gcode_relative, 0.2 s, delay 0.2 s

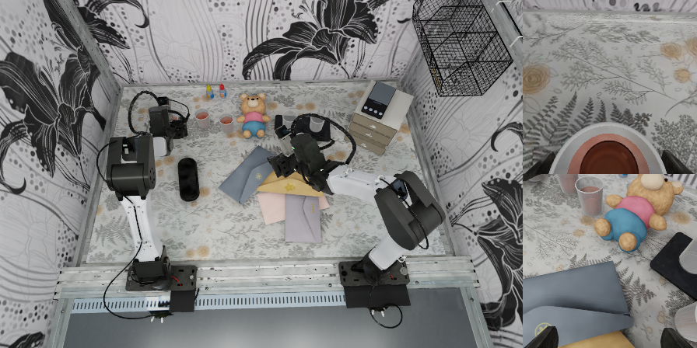R 362 -47 112, 66 47 -59, 58 -81 0, 76. L 553 335 33, 80 5 -59, 6 -100 0, 76. Camera -166 21 995, 46 -1 -89, -3 -100 0

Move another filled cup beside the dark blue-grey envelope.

T1 G91 G1 X0.0 Y0.0 Z0.0 A0.0 B0.0 C0.0 S76.0
T2 G91 G1 X-8.8 Y0.1 Z23.5 A0.0 B0.2 C0.0 S76.5
